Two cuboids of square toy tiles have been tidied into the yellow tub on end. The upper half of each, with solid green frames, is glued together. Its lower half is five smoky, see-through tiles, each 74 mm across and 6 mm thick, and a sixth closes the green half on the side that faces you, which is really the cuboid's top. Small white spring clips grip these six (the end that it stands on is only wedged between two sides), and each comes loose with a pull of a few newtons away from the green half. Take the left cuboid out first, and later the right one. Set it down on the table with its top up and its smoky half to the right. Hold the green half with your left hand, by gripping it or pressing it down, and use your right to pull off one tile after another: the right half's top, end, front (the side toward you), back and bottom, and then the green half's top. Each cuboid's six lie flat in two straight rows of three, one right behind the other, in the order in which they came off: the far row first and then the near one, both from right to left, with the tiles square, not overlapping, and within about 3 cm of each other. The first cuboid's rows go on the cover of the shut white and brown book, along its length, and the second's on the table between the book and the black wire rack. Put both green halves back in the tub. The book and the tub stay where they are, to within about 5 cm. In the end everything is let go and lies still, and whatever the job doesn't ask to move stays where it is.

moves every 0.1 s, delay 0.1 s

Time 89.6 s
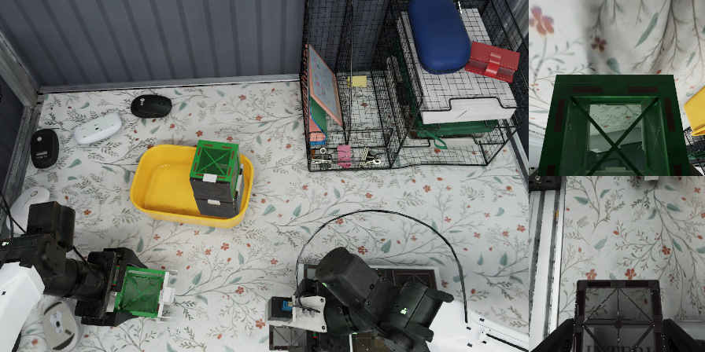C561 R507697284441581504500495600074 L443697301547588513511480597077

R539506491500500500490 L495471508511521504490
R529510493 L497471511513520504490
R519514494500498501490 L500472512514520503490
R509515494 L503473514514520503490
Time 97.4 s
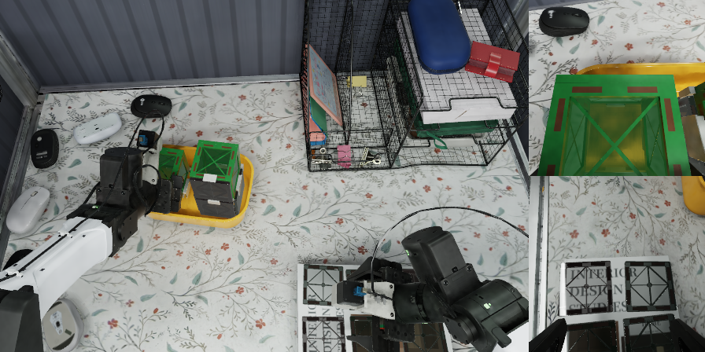C561 R531688291441579515506486599089 L447700358515569571598498481077

R538488494493493492500 L500518493496501500512
R537488493493493492500 L499520491495501501500
R536486493493493493500 L499512490496501500500
R535485493492493493500 L499500492499501500500
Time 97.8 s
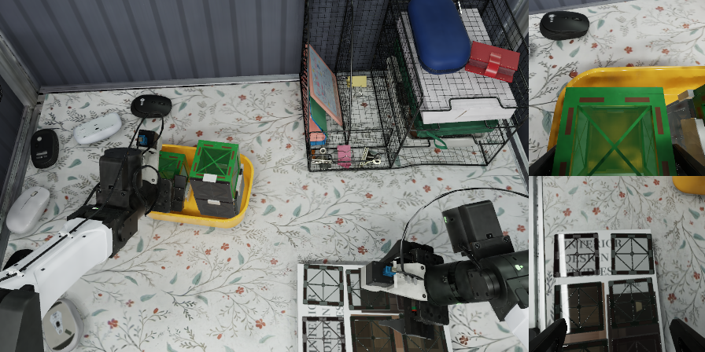C561 R543683296448584514506487599089 L447700358516568572598498480089

R534485493492493493500 L500479496505501500500
R534486493492493493500 L500463498509501499500
R530489490492493494500 L500451494510501499500
R525492489491494494500 L499447489509500499500
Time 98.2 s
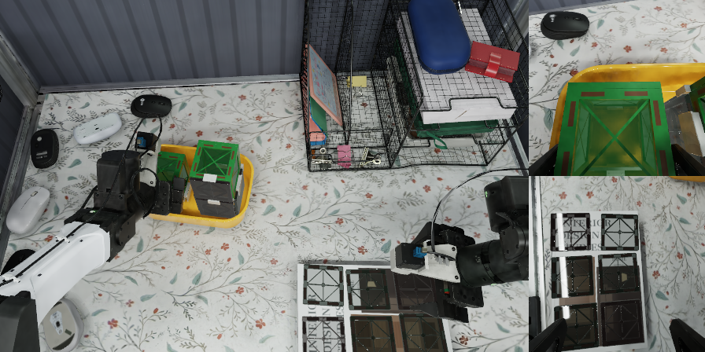C561 R554677300452587513504487599089 L447697357517565574598498480089

R515497485491494496500 L499452482504500500500
R507500484492495497500 L499457476
R503502484492497498500 L502460473
R502502486493498499500 L504459472497500501500
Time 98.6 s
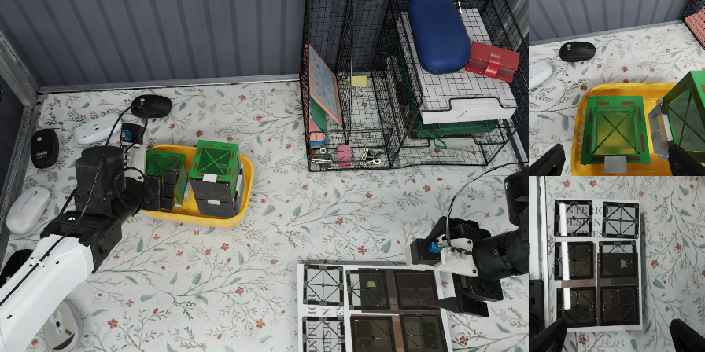C561 R559675300454588510500489599089 L446682354518560578598498479089

R502502487493499499500 L510461471496500501500
R502502488493499499500 L513463469496499501500
R501502490494499499500 L519470469495497500500
R501501493495500499500 L523475469494495499500
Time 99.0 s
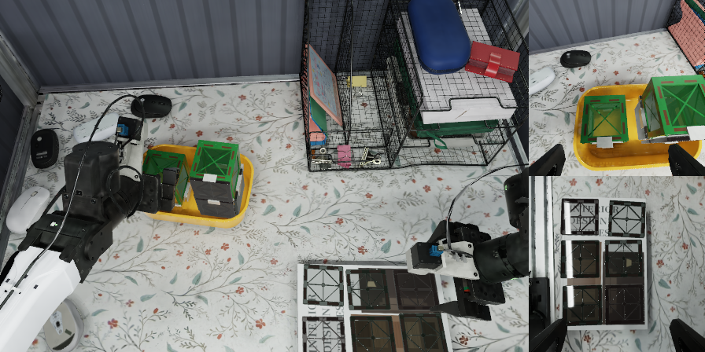C561 R559675298455589507499492600089 L451670347520560578597498477089

R501500496 L528482474494494498500
L530487478495492498500
L530491488495491498500
L528494497496490498500
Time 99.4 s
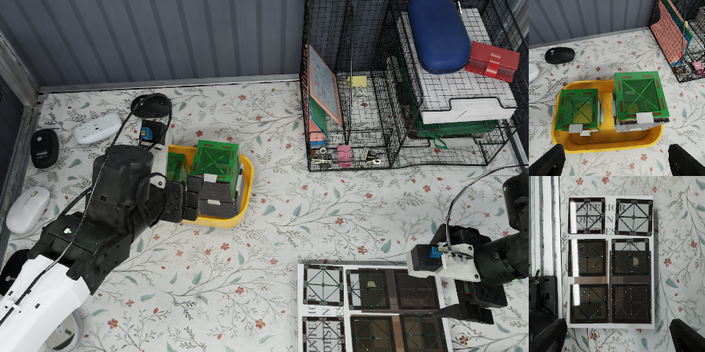C561 R559675297455589504498495600089 L464664340522562575597495476089

L516497503496491499500
L507506505497492501500
L502509507498494502500
L503510509499496503500
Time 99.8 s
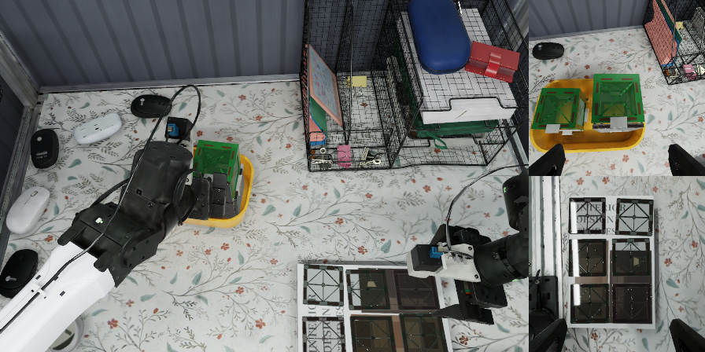C561 R559675296455589503498495600089 L471665341520565574598493480089

L505507509500498502500
L504503508502499502500
L502500507503499502500
L501501506503500502500
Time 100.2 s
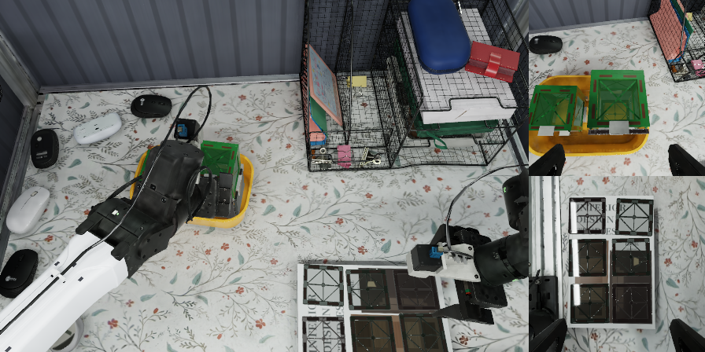C561 R559675296455589503498495600089 L473670343518567572598494481089

L500504505502500503500
L499508504501500504500
L498511503500500505500
L498509501499500504500
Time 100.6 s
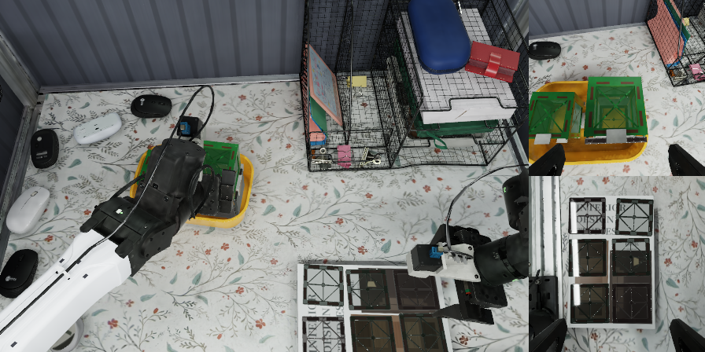C561 R559675297455589503498495600089 L474670345519565574598494480089

L497506500499500504500
L497503499500499503500
L497502499
L497502499
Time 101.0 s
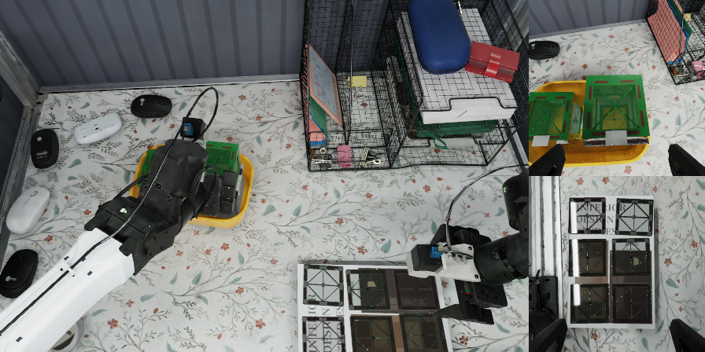C561 R559675297455589503498495600089 L474671345518565573598496479089

L497503499
L497503499
L497502499
L499502499
hold
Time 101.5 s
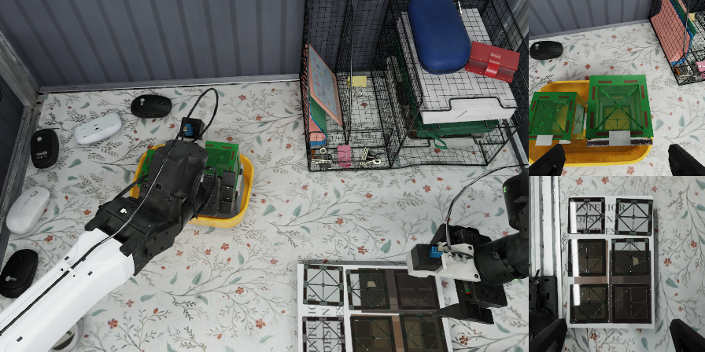C561 R559675297456589504498495600089 L473672345517565574598497480089

L500502498
L501501499
hold
hold
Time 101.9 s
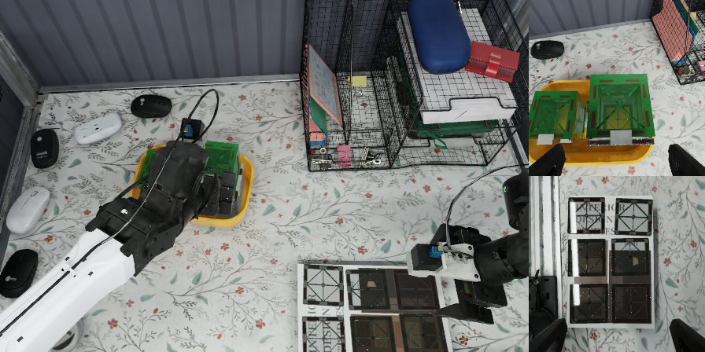C561 R559675297456589504499495600089 L473672345516566574598498481089

hold
L501493498500499499500
L502487497501498499500
L503490500
L504492505502498498500
L503496507502498498500
L502497508502498498500
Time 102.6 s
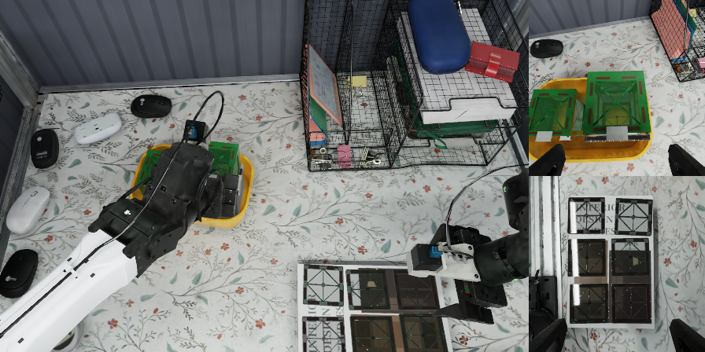C561 R559675297456589504499495600089 L474673344515567573598499480089

L502497508502498497500
L502496508502498497500
L501498508502498497500
L500499508502498497500
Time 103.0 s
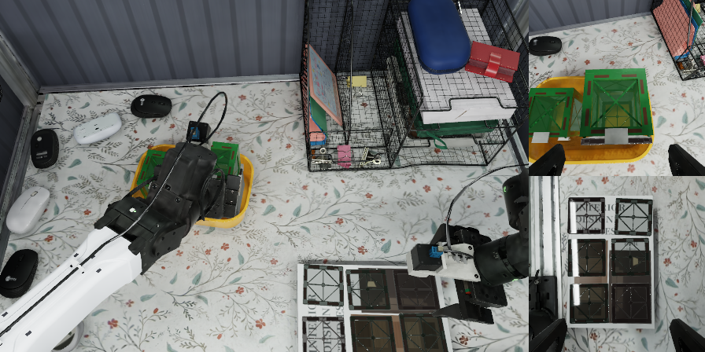C561 R559675297456589504499495600089 L474675345514568572598500481089

L500497507502498497500
L500496505502498497500
L501496504502498497500
L500496504502498497500
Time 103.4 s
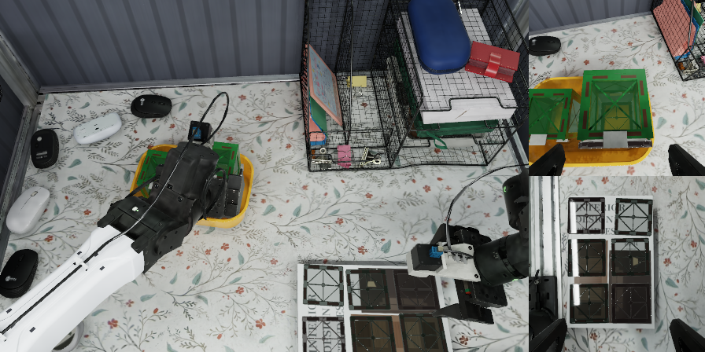C561 R559675297456589504499495600089 L474675346514568572598500481089

L500496504502498498500
L499496504502498498500
L500497503
L499497503
L500498502
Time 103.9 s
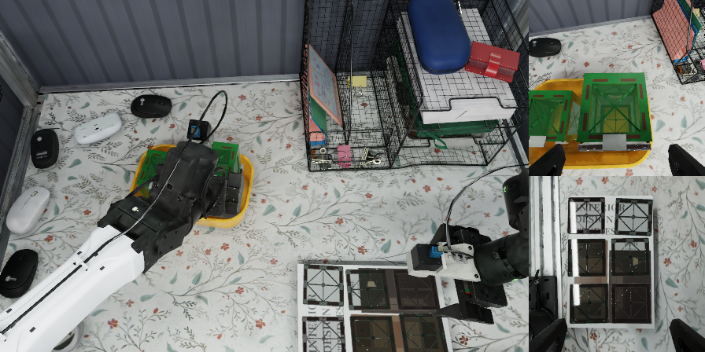C561 R559675297456589504499495600089 L475675346515566573598498482089

hold
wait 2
L500502505501500499500
L500505510502500499500
L501510513
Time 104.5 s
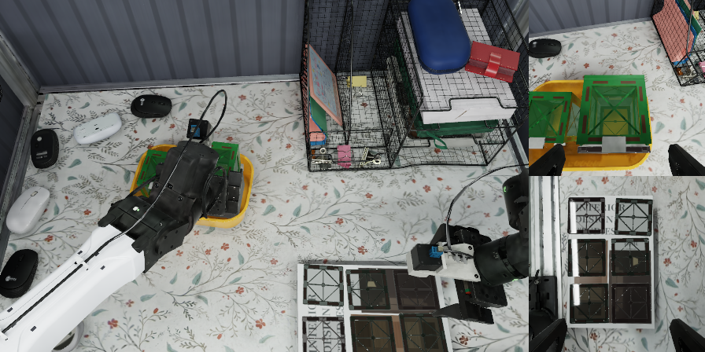C561 R559675297456589504499495600089 L475674347515566574598498482089

L500514512
L501518510
L502519509
L503521510
